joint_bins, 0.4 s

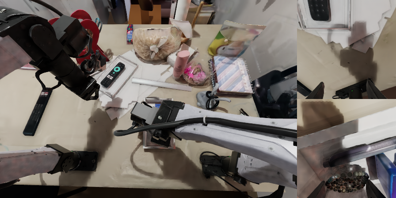R joints 67 99 61 -55 0 -9, 112 -51 29, -2 -3 -100, 97 -26 -1, 56. L joints -21 86 78 -83 0 10, 232 222 159, -1 1 -100, -51 -86 0, 60. Camera 52 -3 550, 38 2 -92, 3 -100 -1

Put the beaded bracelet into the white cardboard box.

128 129 129 127 127 127 141 128 128 128 128 128 128 168
